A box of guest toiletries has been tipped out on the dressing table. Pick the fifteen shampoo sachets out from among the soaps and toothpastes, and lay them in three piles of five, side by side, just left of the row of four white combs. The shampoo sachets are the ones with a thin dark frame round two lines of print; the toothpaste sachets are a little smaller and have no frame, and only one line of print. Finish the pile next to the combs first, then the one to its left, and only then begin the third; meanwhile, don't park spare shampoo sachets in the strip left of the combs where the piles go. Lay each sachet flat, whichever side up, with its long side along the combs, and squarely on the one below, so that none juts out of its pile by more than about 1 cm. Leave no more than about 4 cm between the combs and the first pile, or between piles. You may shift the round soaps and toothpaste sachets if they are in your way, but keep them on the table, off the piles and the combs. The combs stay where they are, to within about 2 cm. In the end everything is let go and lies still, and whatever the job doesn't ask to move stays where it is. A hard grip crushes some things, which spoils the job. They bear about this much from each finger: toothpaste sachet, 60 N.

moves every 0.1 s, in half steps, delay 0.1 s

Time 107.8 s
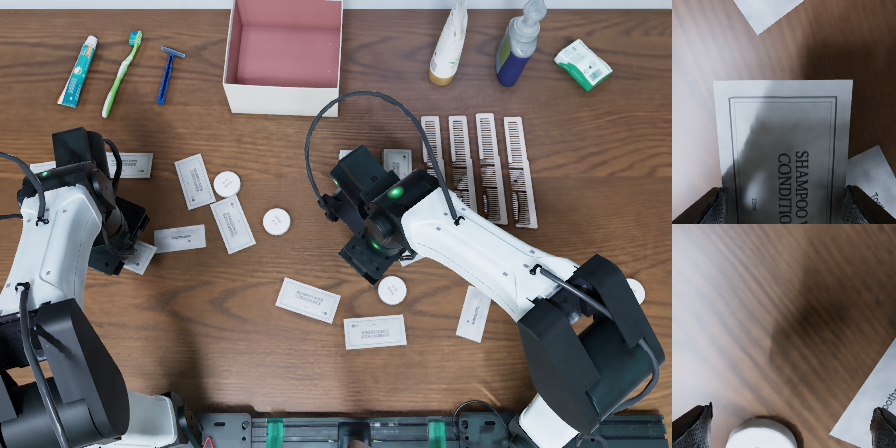C571 R519708307491599505561502579064 L425705311484599503542504591046

R490474431506442509500 L579478537510526500500
R490476431506442509500 L578480539510526500500
R490480431506442509500 L576478544508526499500
R490484431506442509500 L577478548508528499500
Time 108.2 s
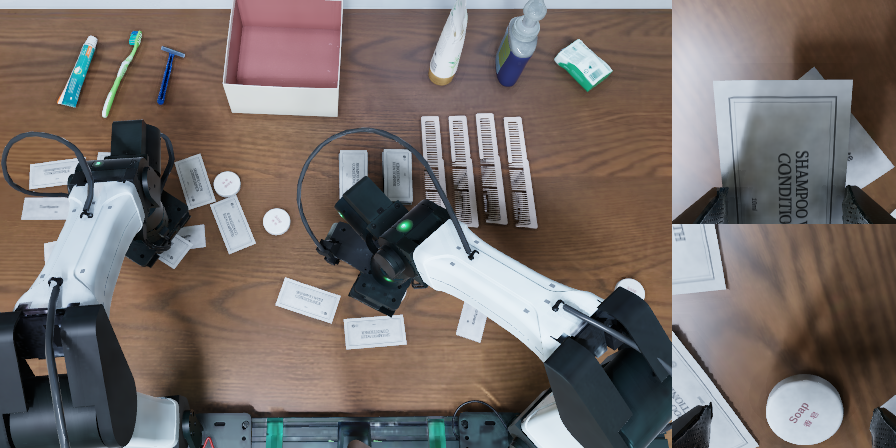C571 R520708296489599501537503593064 L438705315485599505557504582046

R492494432506444509500 L578480554510528498500
R493502434506444509500 L580480551510528498500
R493508444504448510500 L582480551508528499500
R490512455503452508500 L584480553508528497500
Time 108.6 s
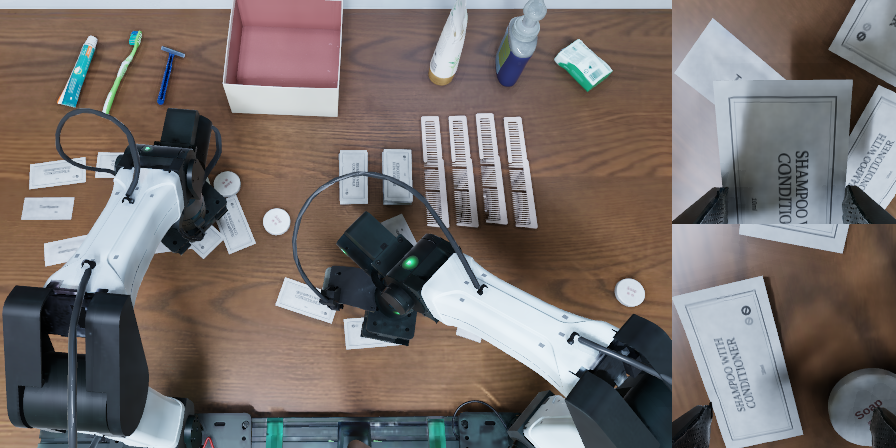C571 R520711285488599498511504599064 L451705320486599508570504571046

R489508469503464508500 L584480553508530497500
R490504477503470508500 L584480551508530497500
R490496488503482508500 L585480548508532497500
R488490492501488508500 L587480548508534497500
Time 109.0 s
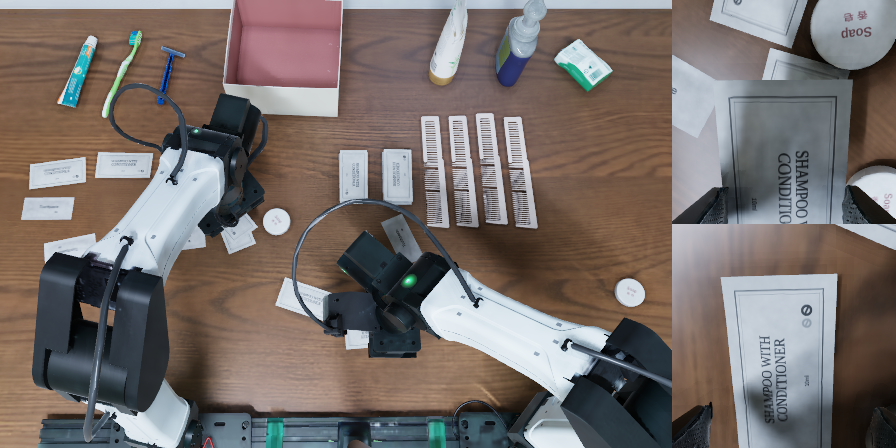C571 R521715282488599496496503600064 L464705326488599511580504559046

R487486494501492508500 L587480548508534497500
R487486494501494508500 L589480548505534495500
R487486494501496508500 L589480546505534495500
R489486496503496506500 L591480545505536495500
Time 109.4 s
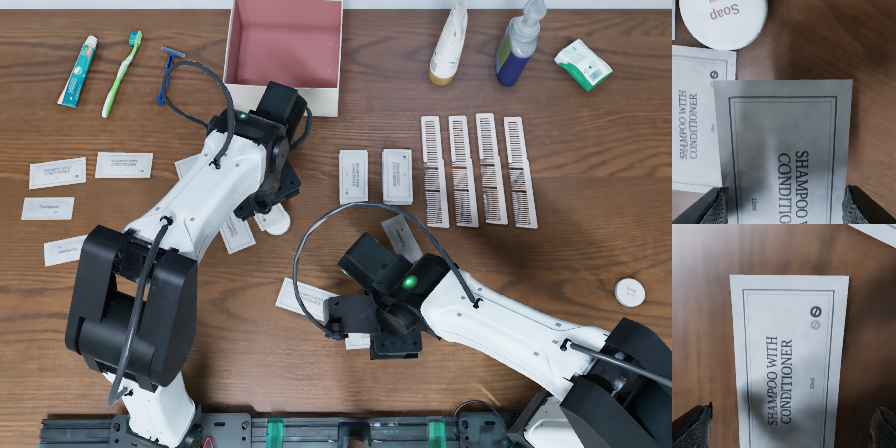C571 R520715282487599496494504600064 L477705332489599512589504545046

R489504496503496506500 L593480545505536495500
R493524497 L595480545505536493500
R499534496 L595482543505536493500
R505536493 L594484541505536493500
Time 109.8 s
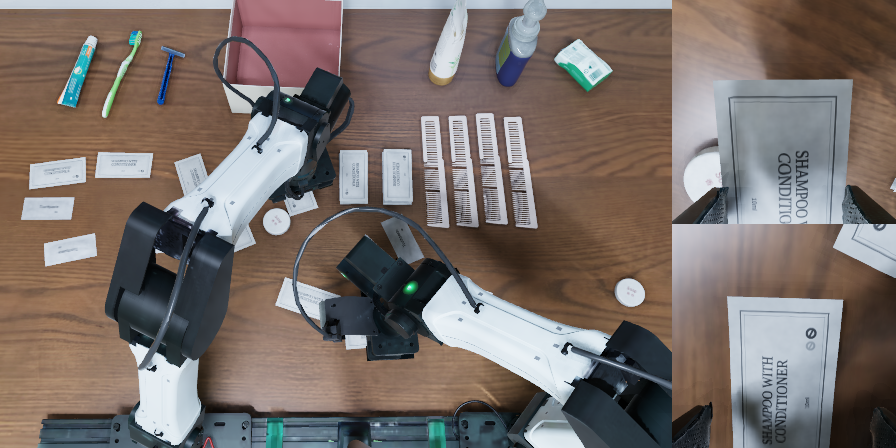C571 R518716282483599498493500600064 L490705338491599514596504529046

R505528493495500497500 L596488540505536493500
R507518493495500495500 L596492540503536491500
R505512495 L570490529503528491500
R503510495 L561494524503526491500
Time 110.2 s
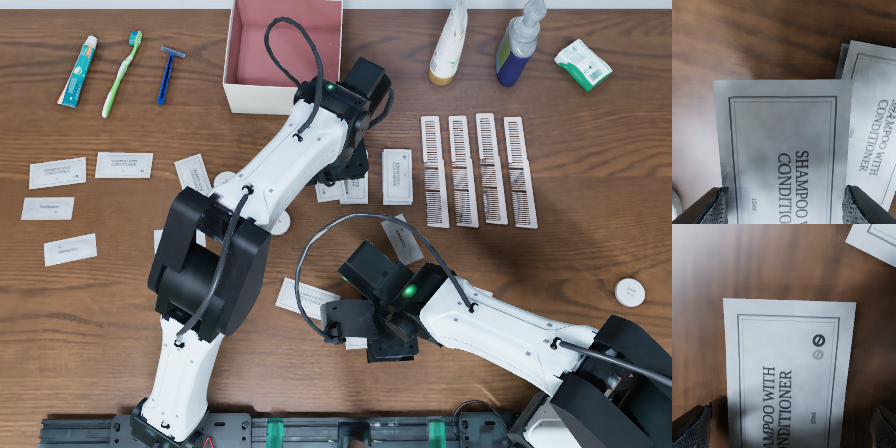C571 R519718282483599498492501600064 L501706343493599515599504515046

R503510495 L557494523503524493500
R504508497 L550492522505520491500
R502506498 L543496513503516493500
L537496512503514493500
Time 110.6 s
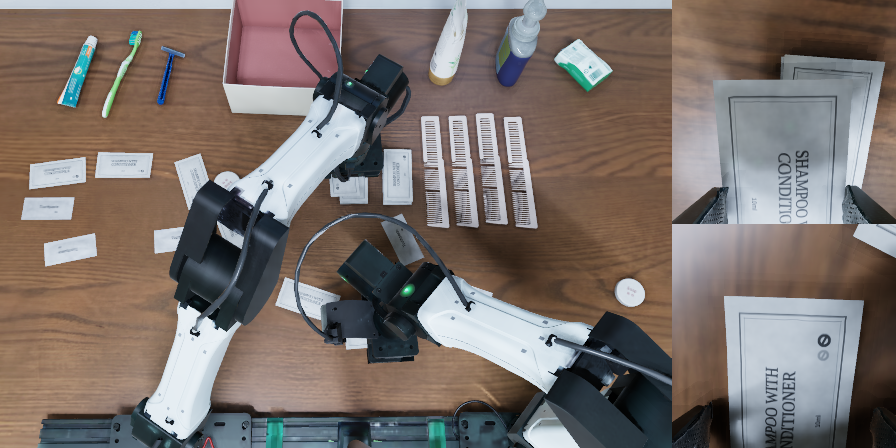C571 R519719281484599497492502600064 L507709345495599515600504505046

L533490513505512491500
L528488509503510491500
L524484508503506491500
L524482510505506491500
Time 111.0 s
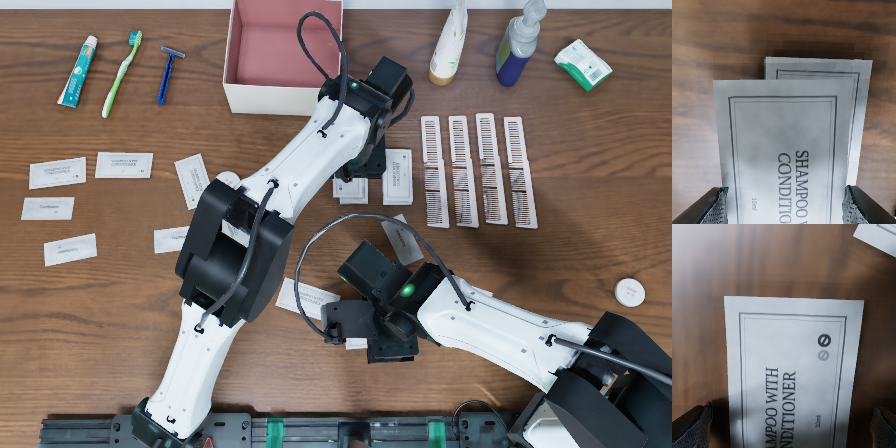C571 R519719281484599497492502600064 L508710346495599515600505502046

L522482508505504493500
L522482508505504493500
L519496507503504493500
L513510504501502496500
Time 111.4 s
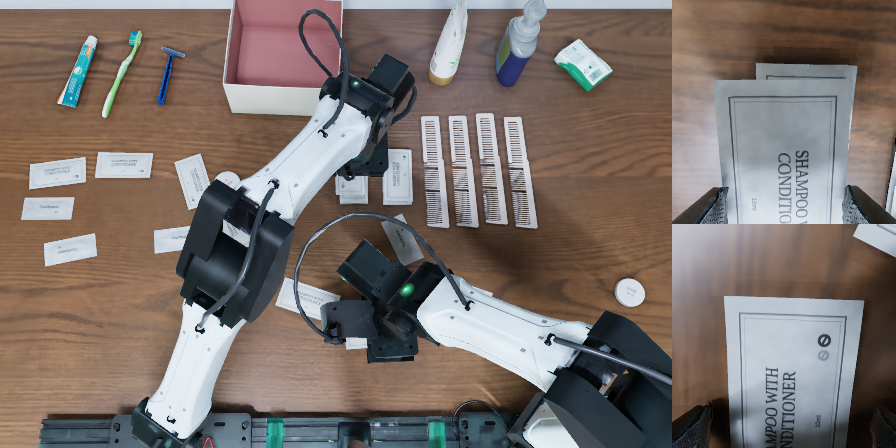C571 R519719281485599497492502600064 L510708346497599516600503501046

L507520503
L502524500
L499526496
L497528492
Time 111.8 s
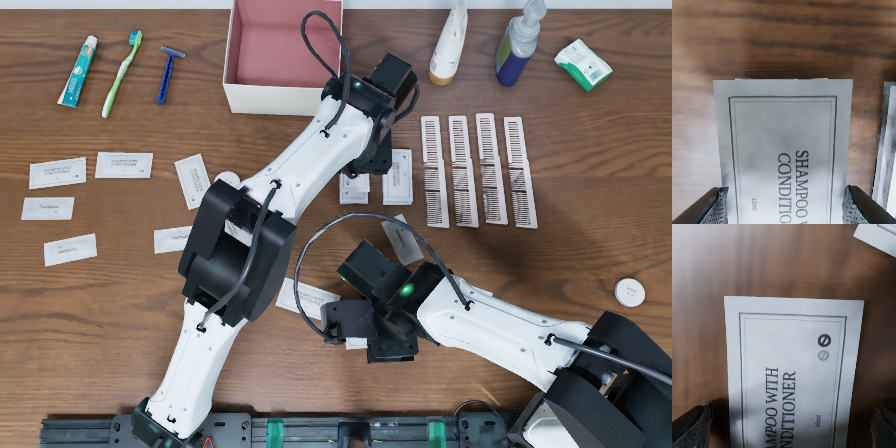C571 R519719281485599497492502600064 L511710348499598518600501500046

L494532489
L494536487
L494532487
L494524487
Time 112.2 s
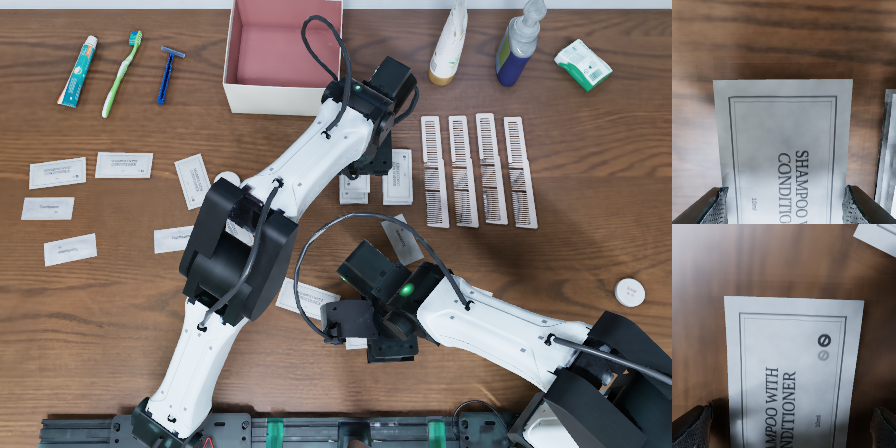C571 R519719281485599497492502600064 L511712348499598518600501500046

L494520487
L494518489
L494518489
L494516489
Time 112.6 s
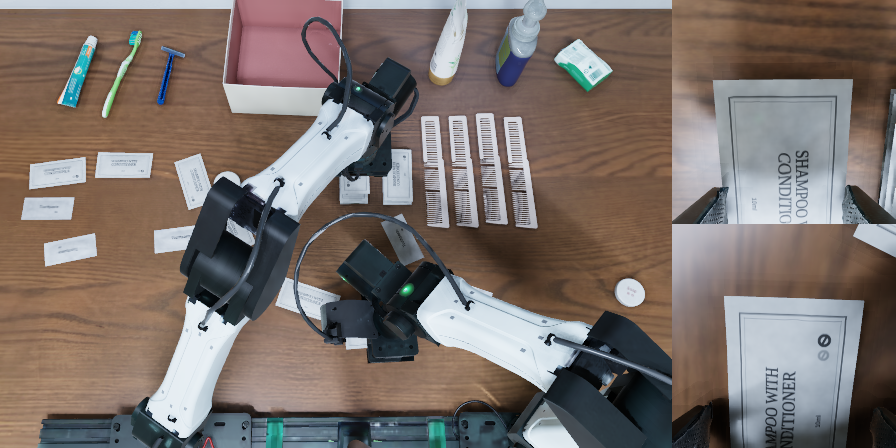C571 R519719281485599497492502600064 L511713348499598518600501500046

L494514491
L497508494
L500504498
hold
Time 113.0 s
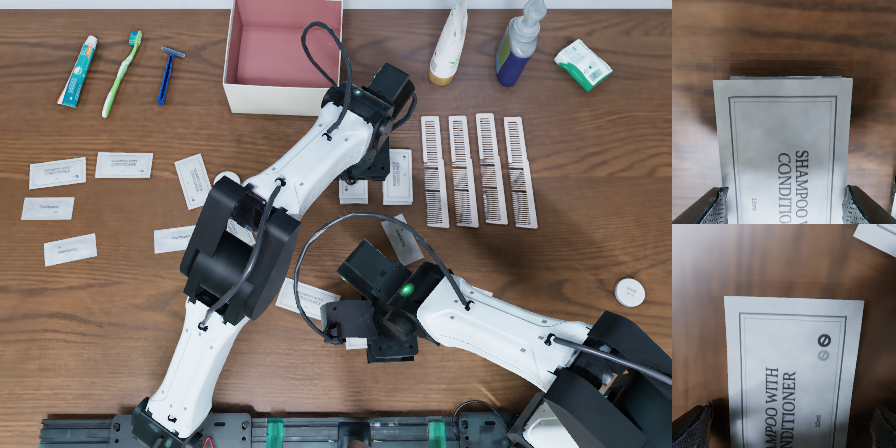C571 R519719281485599497492502600064 L511714347498599516600502500046

hold
R500502500500500500476 L500500500500500500524
R500502500500500500476 L500500500500500500524
R502502498500500500489 L500500500500500500513
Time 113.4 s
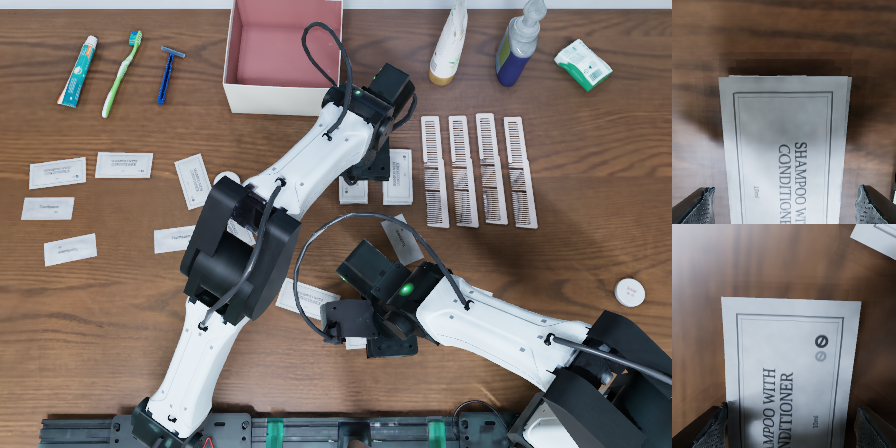C571 R519719282485599497492502600046 L511714347498599516600502500069

R502502498498500500495
R502502498498500500495
R502502498500500500495
R492478503506500509505 L503460506509500494500
R486454511513500516500 L508418511516500489500
R489440508511504514500 L505406507514498489500
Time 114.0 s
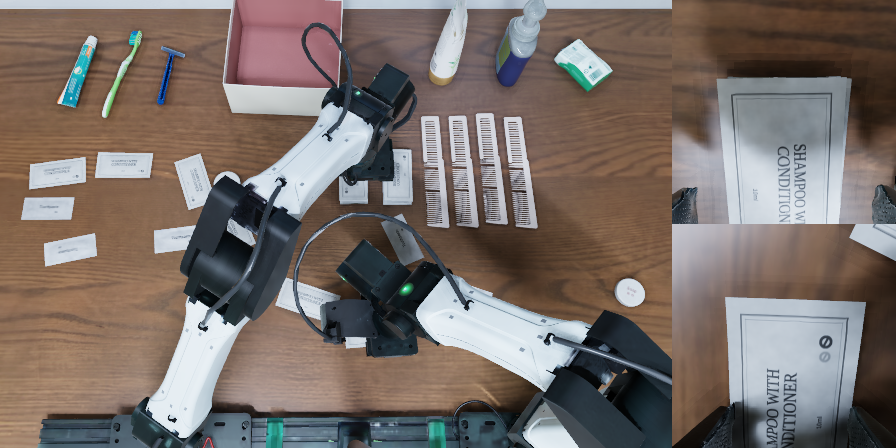C571 R519718281484599497492501600046 L511715347498599516600502500069

R493430507508506509500 L503396508511496492500
R497430509503522504500 L479410508507486495500
R487424520503538504500 L462428515507474495500
R481424542507550505500 L440444516506464497500
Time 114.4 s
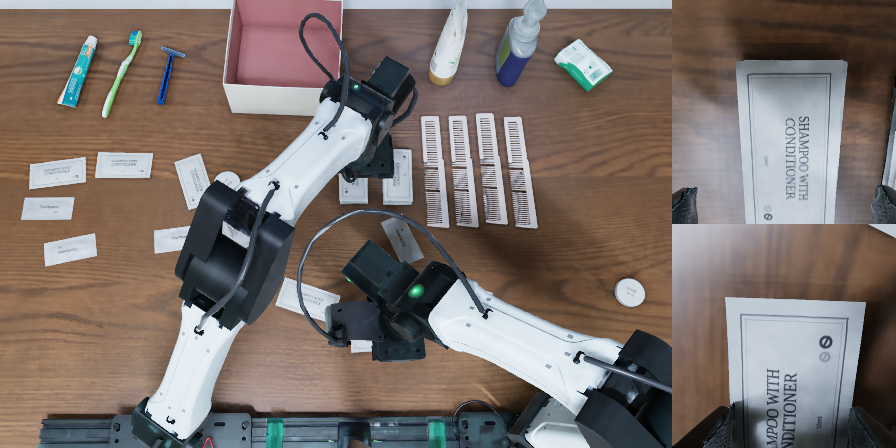C571 R521713279485599495496504600046 L510709345498599516600502501069

R481428558507556505500 L418452518506458497500
R485442576509558503500 L406460518506454497500
R489458587508560501500 L401464515506454499500
R493474592508562499500 L405462514510454498500
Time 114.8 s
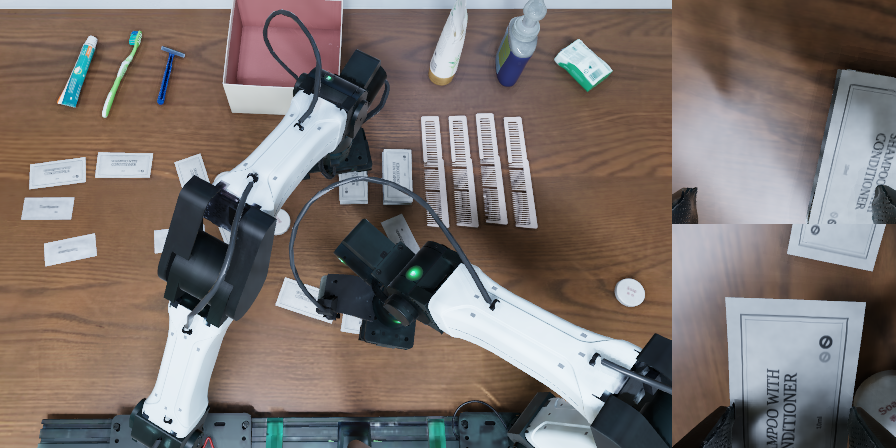C571 R517705286484599498522506597046 L497710346494599510598504522069

R496478594510562498500 L407456516512456498500
R496478596510562500500 L408450518514456498500
R496478598510560500500 L406450520514454500500
R499478600510560498500 L404452520514454502500
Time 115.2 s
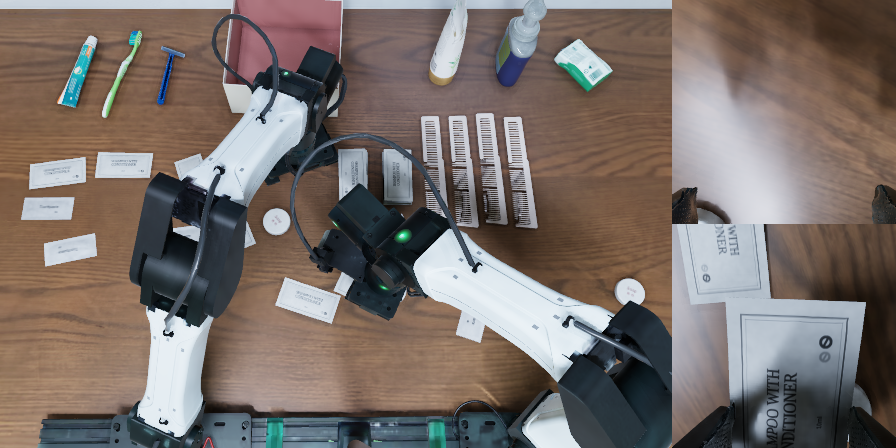C571 R516705298486599501548506588046 L483710346492599509591504541069

R499476600510560498500 L404456518513456502500
R499476600510562498500 L404456518513456502500
R501476599510562498500 L403456517513456502500
R501478599510562498500 L403454515514456502500
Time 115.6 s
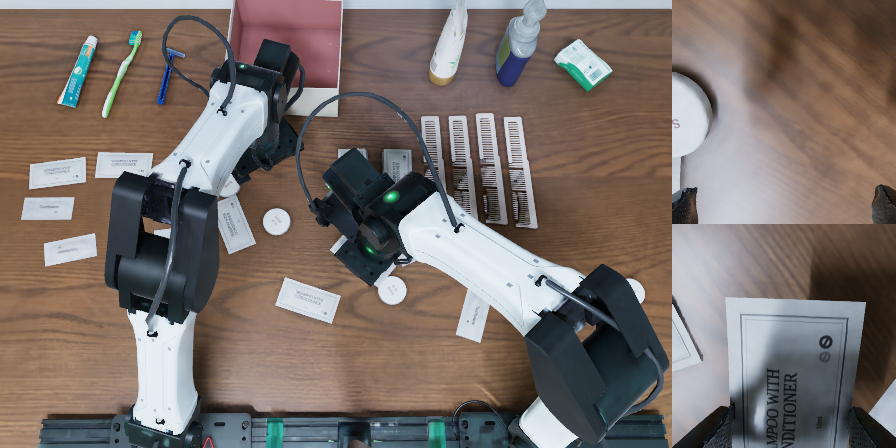C571 R514705310488599504569505572046 L470710348490599507581504559069

R503478599512562498500 L403454515513456504500
R503478599512562498500 L403454515513456504500
R505476599512562498500 L401456515513456504500
R505478601512564498500 L401456515513456504500
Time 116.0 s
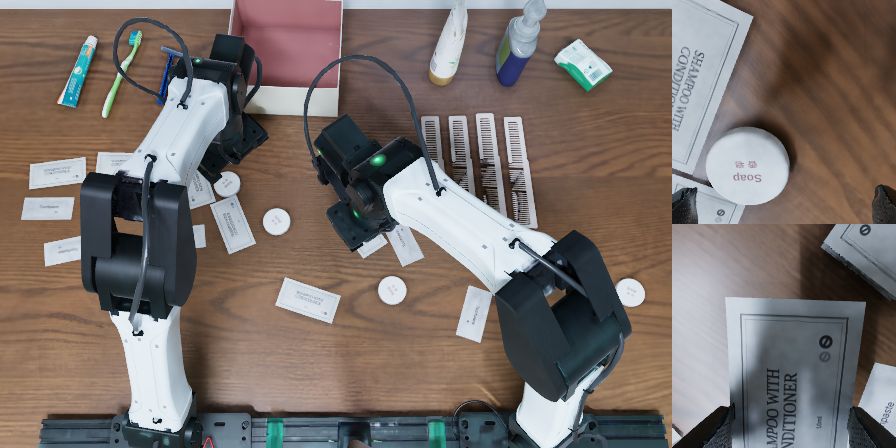C571 R512705322491599507586504551046 L456710349488599505567504574069

R507478600512564498500 L401456515511456506500
R507482600512564498500 L401456515511456506500
R507482600512564498500 L402456519513456506500
R508486592512558498500 L400462521511456506500
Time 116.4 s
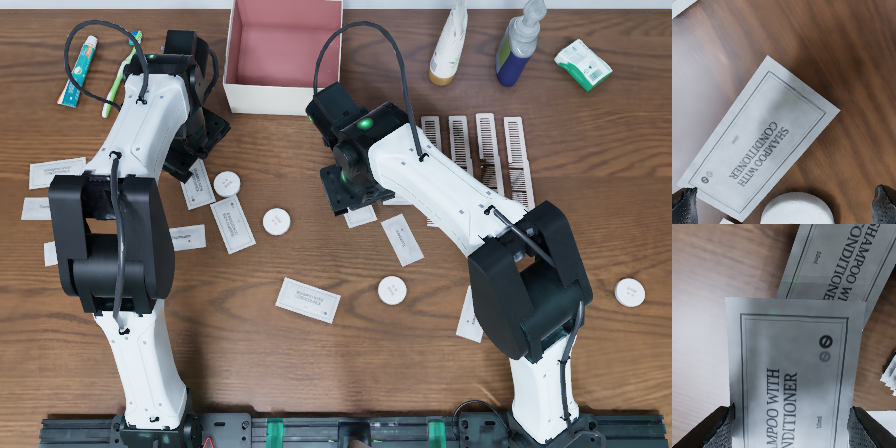C571 R511706334495599509597503526046 L442708350487599504551503586069

R510488583512554498500 L399468517509456507500
R513490567511544496500 L399480517507456507500
R515490554513536496500 L401490513505456505500
R515484540513526496500 L402500511503456506500
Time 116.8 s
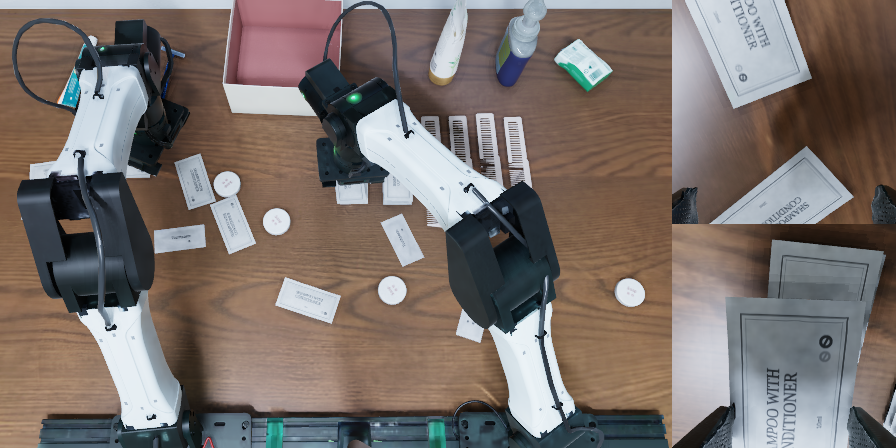C571 R510708342497599510600502508046 L430707351486599503534502594069

R518478533511518496500 L405506512503456506500
R517474530512514498500 L418512510503458506500
R515474530512510498500 L430518508503462508500
R519476527511510496500 L448514507503470508500
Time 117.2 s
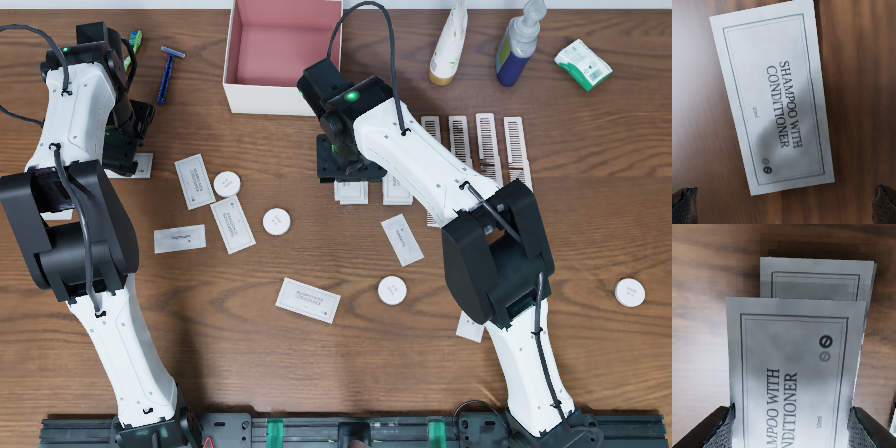C571 R509709343498599510600502502046 L418712352486599498513504599069

R519476525511510496500 L459508507505476507500
R514498522510508496500 L467494512507482507500
R509518517508504499500 L471486509505486507500
R504518510 L475486506505490507500
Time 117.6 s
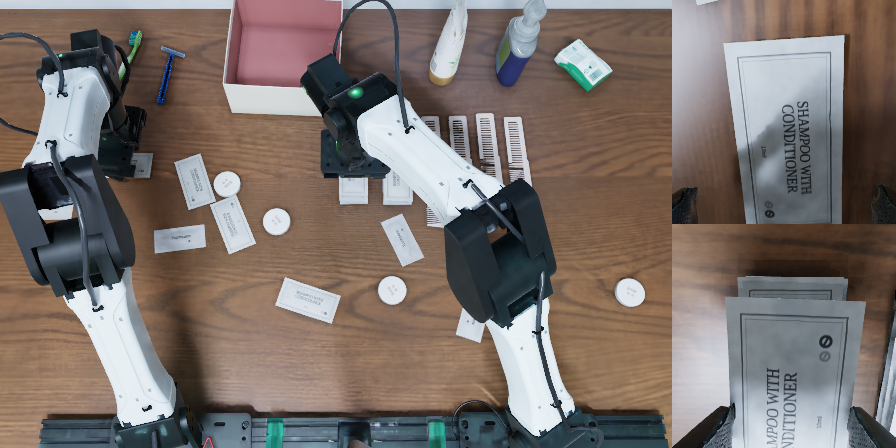C571 R511708346500599514600501499046 L416715352485599498507503600069

R507530495 L475484506505492507500
R509532492 L475484506503492508500
R507528493 L474484504503492506500
R507522493 L479484506503494506500
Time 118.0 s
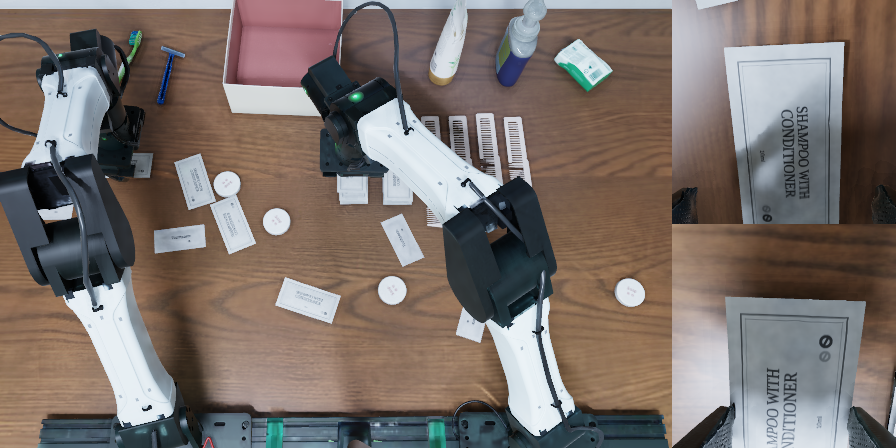C571 R511711347499599516600501499046 L414714353484599499505502600069

R507518493 L486500502503496504500
R507516493 L494514501
R507518493 L500522498
R507516493 L503528493
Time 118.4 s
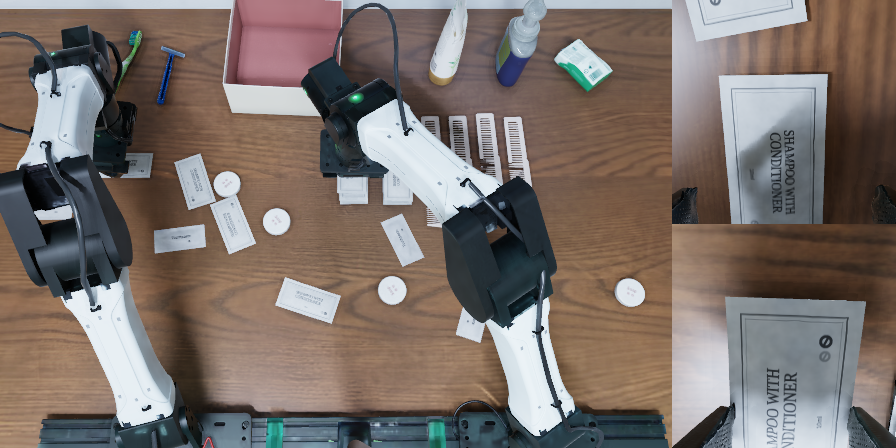C571 R511711347499599516600501499046 L412714354482598501503499600069

R505514495 L504532487494500499500
R504508497 L506534485493500497500
R502506500 L506536485493500497500
R502504498 L506536485493500497500
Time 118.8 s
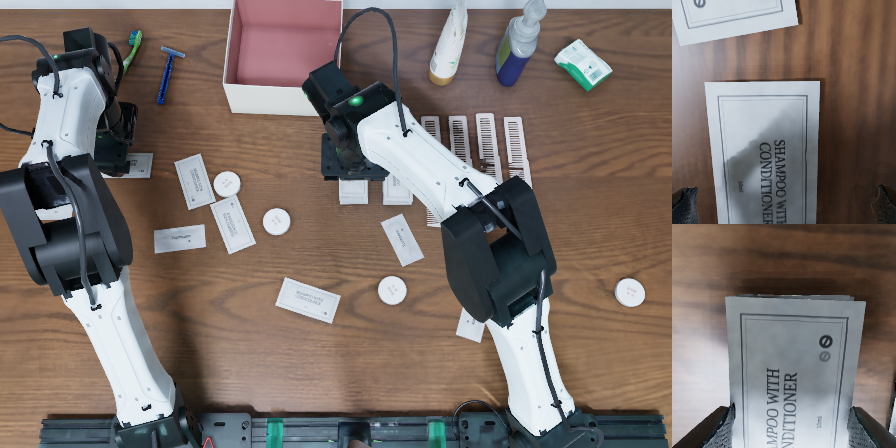C571 R512713346500599515600500499046 L412716355482598502502499600069

L506530485493500497500
L506524485493500497500
L506518485
L506518487
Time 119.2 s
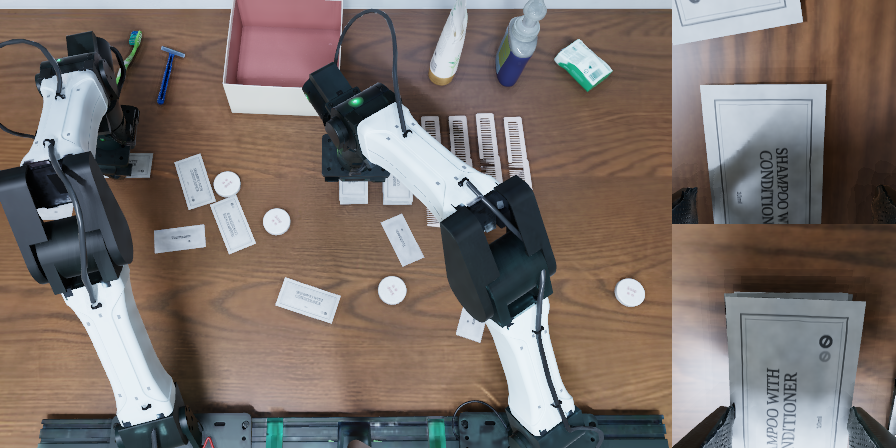C571 R512713346500599515600500499046 L412718354482598501502500600069

L506518487
L504516487
L504514489
L503510493
L502506498
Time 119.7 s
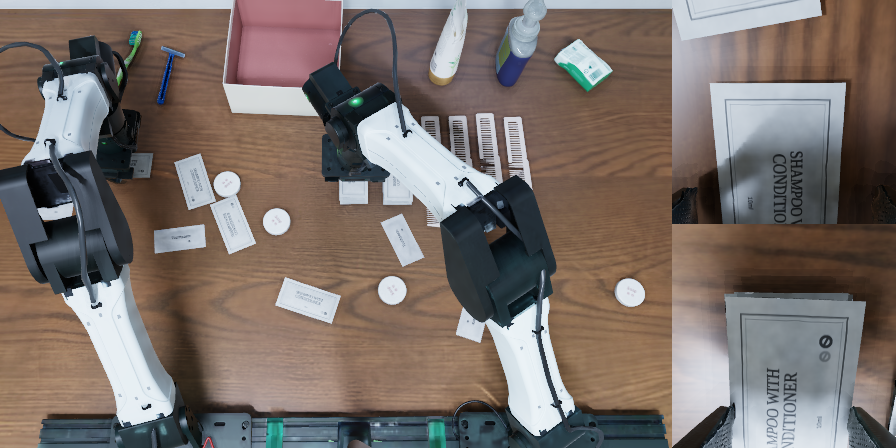C571 R512713346500599515600500499046 L412720353482598499502502600069

L502502500
hold
hold
R500498500500500500516 L502500500500502500472
R500498500500500500516 L502500500500502500472
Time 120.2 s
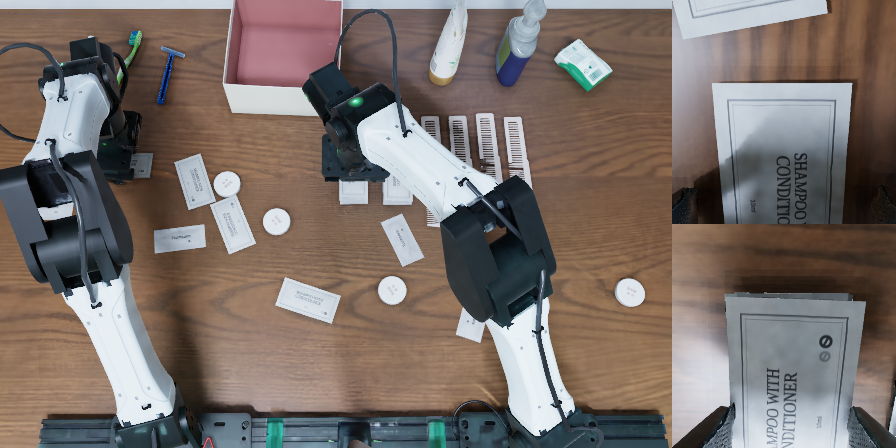C571 R512713346500599515600500499052 L412720353482598499502501600055

R500498500500500500510 L502500498500500500486
L502500498500500500495
L502500498500500500495
L501500496498500500495
R495458507509500505500 L499460506509500503505
R492416512516500511500 L497418517519500505500
R493406509514498510500 L498410513517504503500
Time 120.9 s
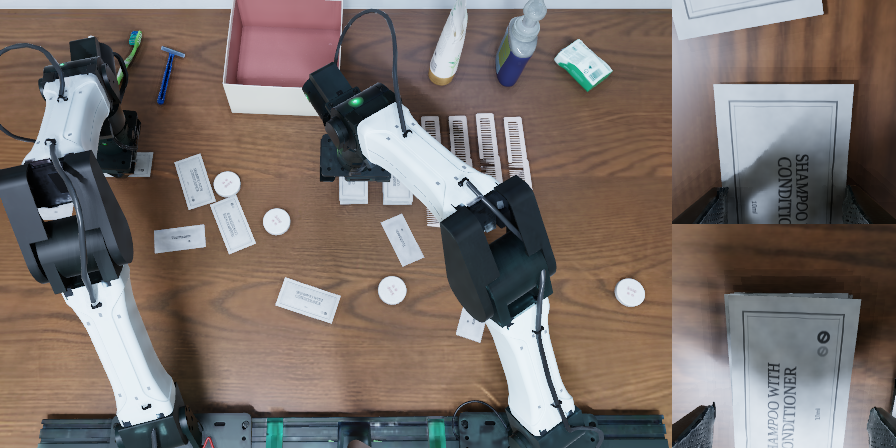C571 R512712346500599515600500499061 L412720352482598499502501600046

R494400503511494506500 L498402513513506504500
R487420486507478505500 L506406509509518503500
R479440469505464503500 L509410517507530503500
R470458444502452502500 L530410521509542503500
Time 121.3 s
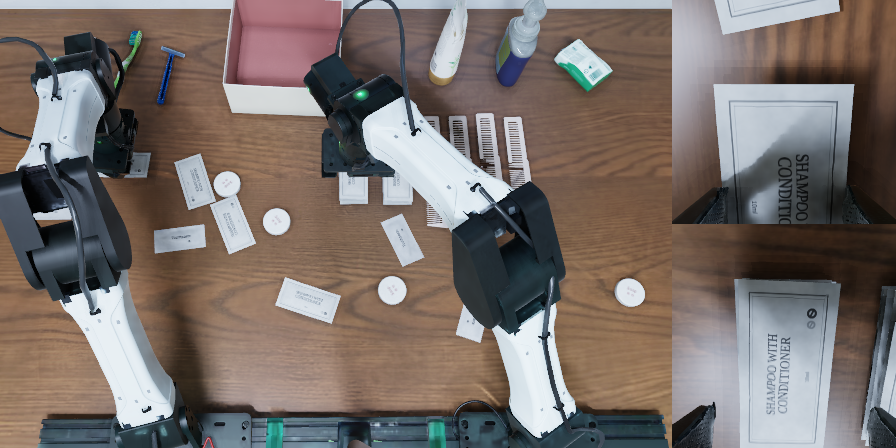C571 R513705345499599516600500504061 L413714349483598496507505600046

R463472423498444500500 L549412526513546502500
R453482417498440502500 L571422524512550500500
R452482419499440506500 L586436518512552500500
R456474418501442508500 L591452509510550498500
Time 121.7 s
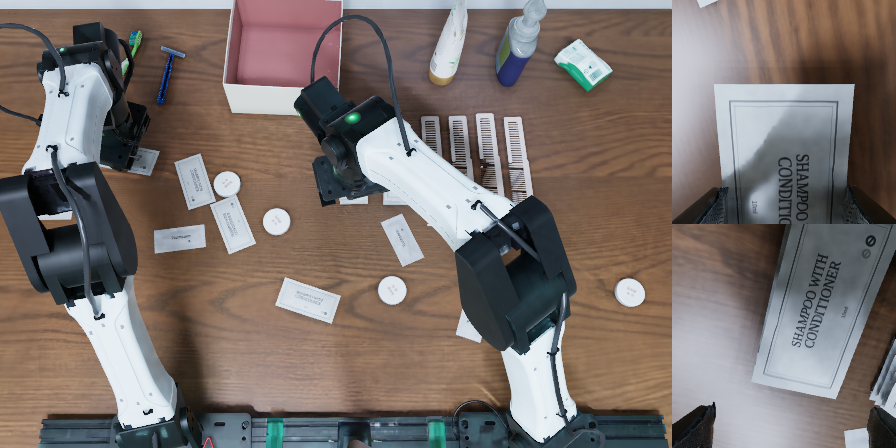C571 R509707333500599513595497530061 L421708350483599499529505596046

R456468418502442510500 L590458505508550499500
R454466419502440510500 L589458509510548500500
R454468419502440510500 L591454511512548500500
R454470419502442510500 L591452511514548500500
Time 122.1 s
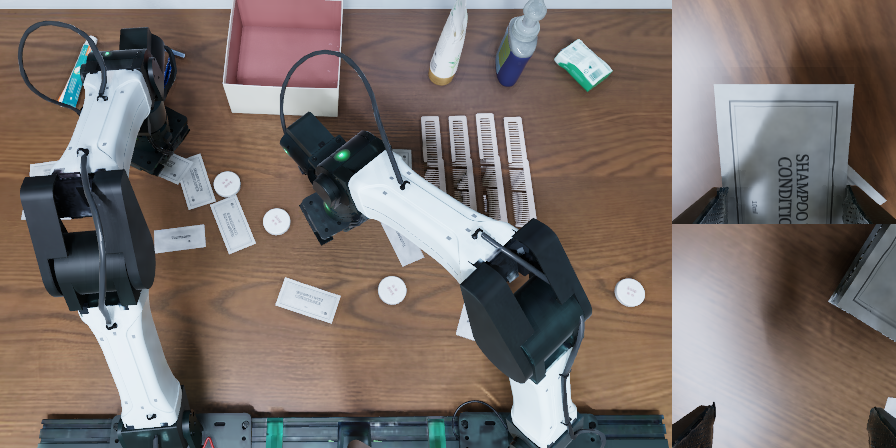C571 R505706320496599511584497555061 L435709349484599501550507586046

R455472416502442510500 L589454511514548498500
R456474418502442512500 L589454511514548498500
R455478416500442510500 L591456511512548498500
R458486418500442510500 L593456508511548496500
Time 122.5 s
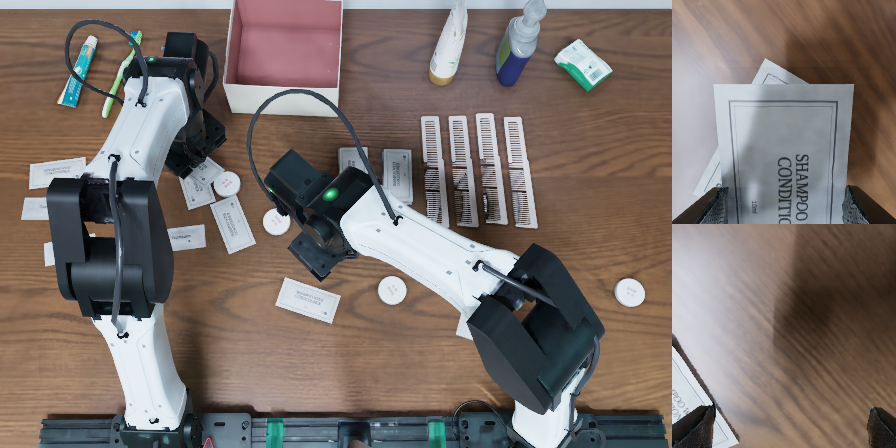C571 R500706308493599509566498575061 L449709348486599505569506572046

R458492418500442510500 L593456508513548496500
R463500427498446511500 L593456508513548496500
R467504439498450511500 L593454508513548496500
R474502456498460511500 L595456508511548496500
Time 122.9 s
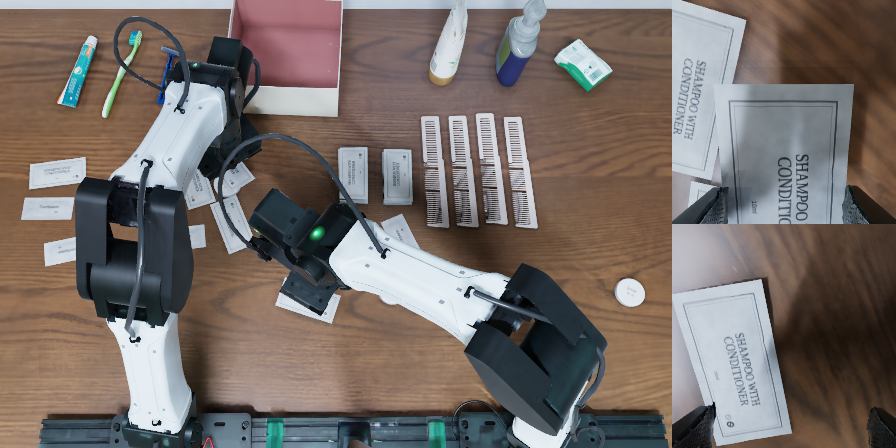C571 R495710298490599506545499590061 L462709347488599508584506554046

R480500465499468508500 L595456510513548496500
R481492475499478508500 L595458512513548494500
R484486480497486509500 L596462514513550494500
R485482484497490509500 L596468518513550494500
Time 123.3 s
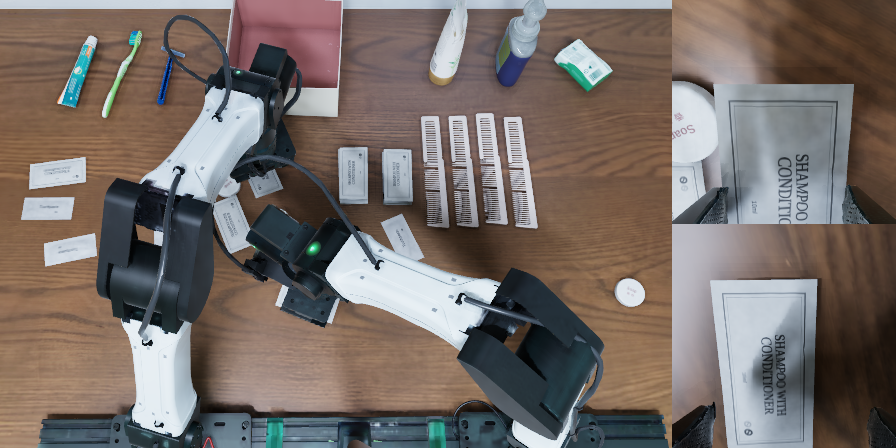C571 R495712296490599505535499594061 L475709345491599509594506533046

R485482486498492511500 L599476520513550494500
R485482486497494509500 L589490521511544492500
R485482486497494509500 L576506517507540495500
R488482488499494508500 L556510517507532495500
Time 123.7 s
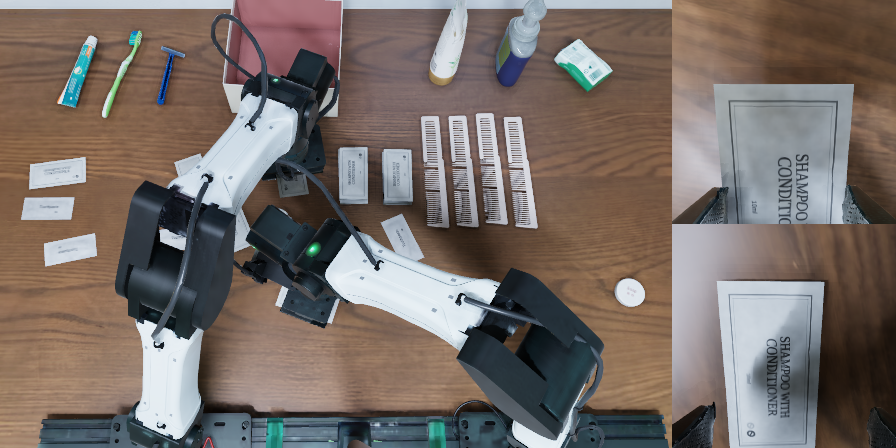C571 R494712295488599504534500594061 L487710345495599513599504512046

R490484491499496506500 L543504517507526495500
R495490495 L531492515507518495500
L524492510504512497500
L522492508504510497500
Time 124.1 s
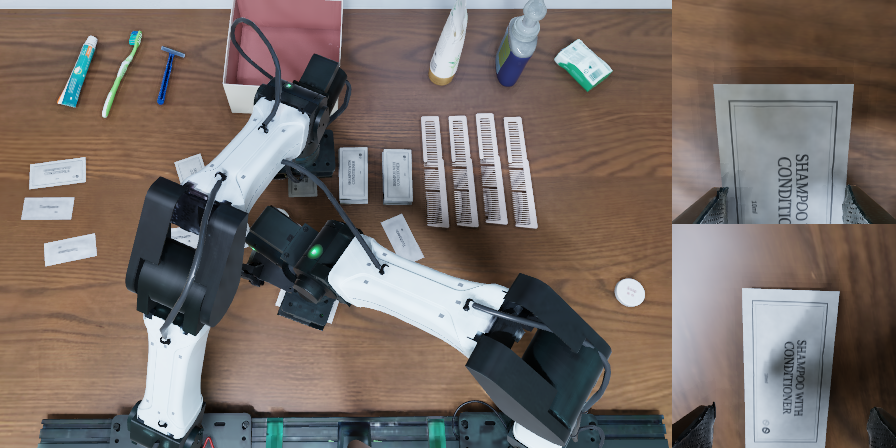C571 R493710294485599503532502595061 L489712346496599515600503504046

L522490508503508495500
L522488508505506495500
L520486509505506495500
L518500509506504497500
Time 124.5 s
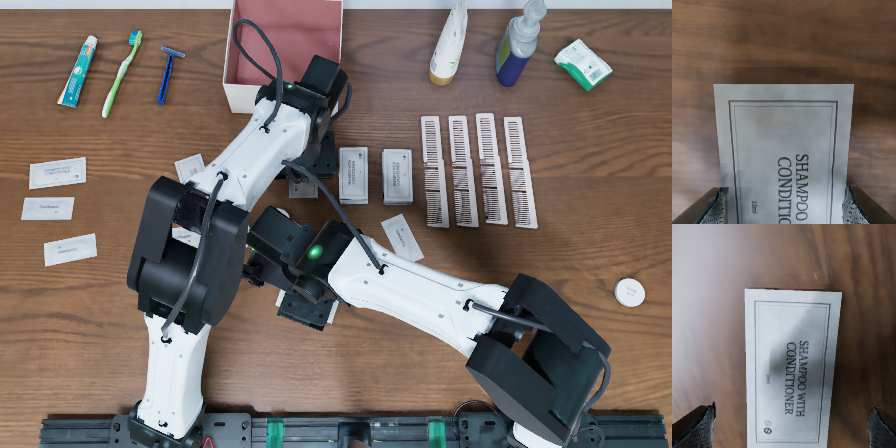C571 R493710294485599503532502595061 L490712346497599515600503502046

L514512510
L507518507
L500526498
L497528494
